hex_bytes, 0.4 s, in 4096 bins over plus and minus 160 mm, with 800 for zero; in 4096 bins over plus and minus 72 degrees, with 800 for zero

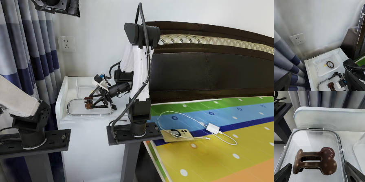R -170 387 610, -85 43 -30, -35 -3 94, 90. L -272 9 610, 6 43 90, 100 0 -6, 92. Camera 431, 6 44 89, 99 -14 0

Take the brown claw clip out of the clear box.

7FA7FB80B8047FC801284800800800800800800000
